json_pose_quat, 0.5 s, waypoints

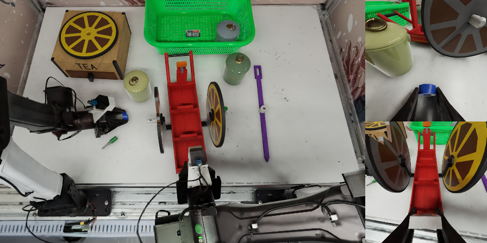R 90 -27 108, 78 11 -62, 12 -99 -3, 32. L 263 198 18, 26 -86 -43, -95 -30 3, 30. Camera -1 0 700, 34 0 -94, 0 -100 0
{"right": {"position": [0.090, -0.027, 0.108], "rotation": [0.040, -0.898, -0.046, -0.436], "gripper": 0.032}, "left": {"position": [0.263, 0.198, 0.018], "rotation": [0.325, 0.688, -0.494, 0.420], "gripper": 0.030}}

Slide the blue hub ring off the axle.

{"right": {"rotation": [0.040, -0.898, -0.045, -0.436], "gripper": 0.000}, "left": {"position": [0.265, 0.198, 0.018], "rotation": [0.322, 0.689, -0.492, 0.423], "gripper": 0.046}}
